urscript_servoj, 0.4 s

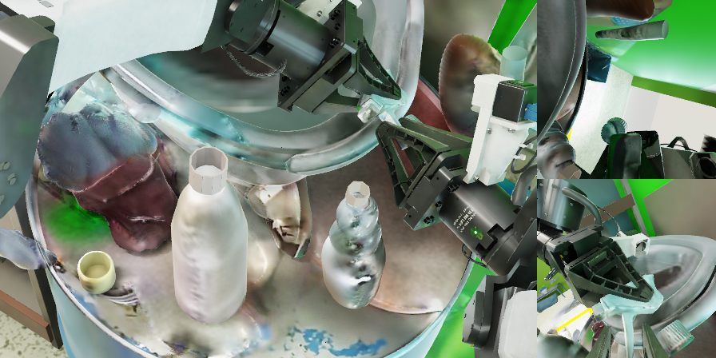R joints -4 92 25 64 -50 23, 370 -122 226, 69 73 -3, 65 -63 -42, 29. L joints -26 117 93 -23 49 -54, 410 -104 228, 8 -87 -48, 10 -48 87, 20. Camera -116 -36 784, 58 3 -81, 18 -98 10
servoj([-0.0611, 1.6137, 0.4365, 1.1249, -0.8678, 0.3965]) # right
rq_move(176) # right
servoj([-0.4459, 2.0394, 1.6199, -0.4035, 0.8508, -0.9421]) # left
rq_move(199) # left

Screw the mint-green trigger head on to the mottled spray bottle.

servoj([-0.0810, 1.6176, 0.4207, 1.1059, -0.8789, 0.4038]) # right
rq_move(173) # right
servoj([-0.4422, 2.0138, 1.6214, -0.3940, 0.9045, -0.9418]) # left
rq_move(255) # left
